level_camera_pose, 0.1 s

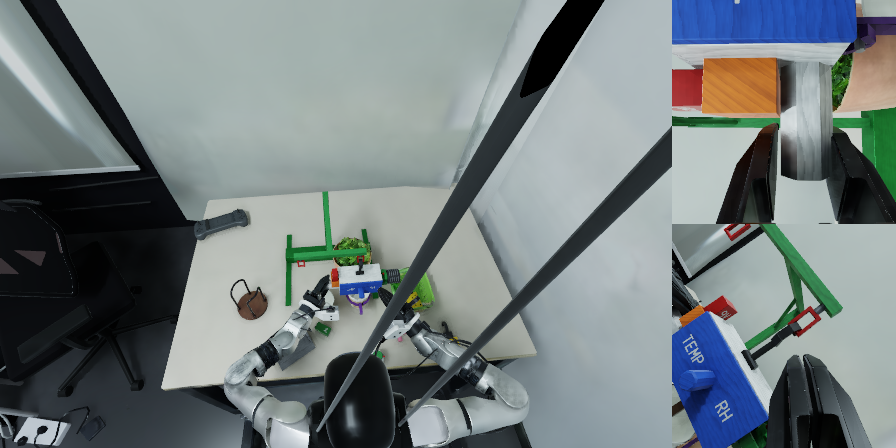R 113 741 361, -65 -24 72, 52 -83 19, 0. L -33 845 449, 49 1 87, 1 100 -2, 24. Camera 1023, -1 78 62, 100 1 0
R528685340435476572552417519000 L492711362549501587501600498024

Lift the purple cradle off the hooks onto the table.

L492708363548498587504600501000
